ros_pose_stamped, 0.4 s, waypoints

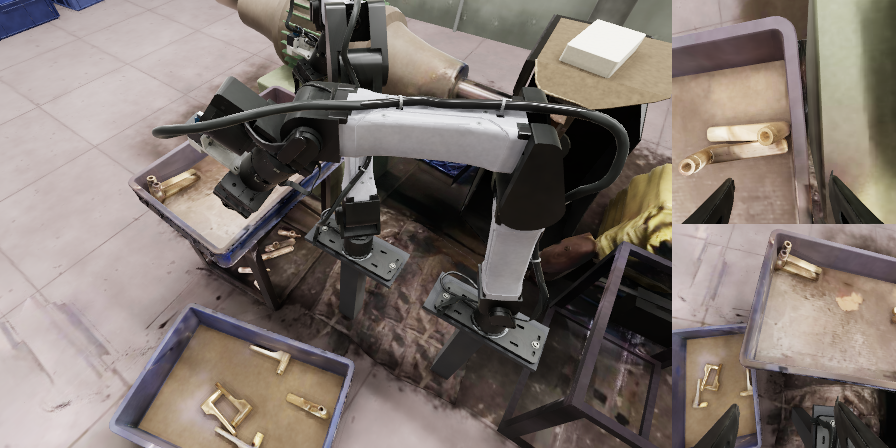R -143 302 601, 3 65 -76, 99 10 13, 65. L 278 486 495, -5 45 -89, 98 -16 -14, 65. Camera -385 -54 1031, 50 34 -80, 56 -83 0
right_pose: {position: {x: -0.1425, y: 0.3019, z: 0.6009}, orientation: {x: -0.610, y: -0.711, z: -0.276, w: 0.215}}
right_gripper: {position: 0.0649}
left_pose: {position: {x: 0.2781, y: 0.4861, z: 0.4947}, orientation: {x: -0.752, y: -0.618, z: -0.124, w: 0.195}}
left_gripper: {position: 0.0646}

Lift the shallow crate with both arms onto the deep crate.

right_pose: {position: {x: -0.1948, y: 0.4393, z: 0.4989}, orientation: {x: -0.650, y: -0.629, z: -0.336, w: 0.261}}
right_gripper: {position: 0.0647}
left_pose: {position: {x: 0.2879, y: 0.4704, z: 0.4946}, orientation: {x: -0.694, y: -0.632, z: -0.220, w: 0.266}}
left_gripper: {position: 0.0639}
